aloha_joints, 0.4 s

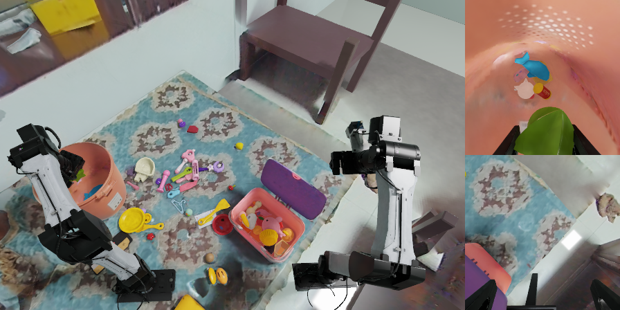R joints -13 77 98 -85 -5 -12, 273 -358 310, 45 -1 -89, 0 -100 1, 95. L joints 35 98 106 -79 0 -34, 302 525 252, 27 18 -95, 91 -37 19, 50. Camera -113 4 979, 54 -1 -84, -3 -100 -1
[0.616, 1.705, 1.847, -1.380, 0.008, -0.601, 0.53, -0.230, 1.343, 1.704, -1.478, -0.090, -0.211, 1.00]

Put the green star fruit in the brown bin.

[0.614, 1.657, 1.876, -1.449, 0.007, -0.603, 1.00, -0.230, 1.343, 1.704, -1.478, -0.090, -0.211, 1.00]
